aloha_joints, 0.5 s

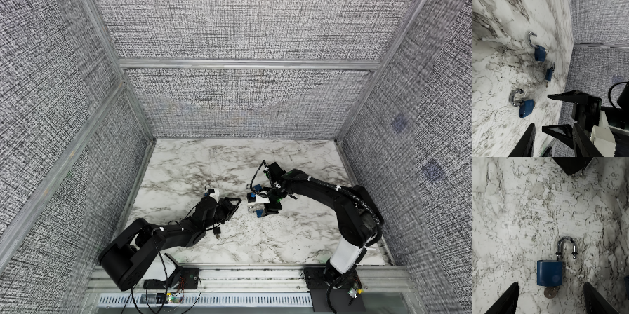R joints 33 102 68 -45 -24 -64, 264 -54 67, -8 43 -90, 99 17 -1, 63. L joints -37 79 17 41 14 -84, 262 56 105, 57 -74 -36, 22 -29 93, 38. Camera -119 68 887, 64 -1 -77, 0 -100 1
[-0.645, 1.380, 0.297, 0.710, 0.242, -1.462, 0.41, 0.577, 1.788, 1.193, -0.778, -0.423, -1.119, 0.68]

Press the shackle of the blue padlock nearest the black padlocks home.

[-0.649, 1.363, 0.276, 0.678, 0.217, -1.469, 0.41, 0.584, 1.804, 1.156, -0.742, -0.399, -1.104, 0.69]
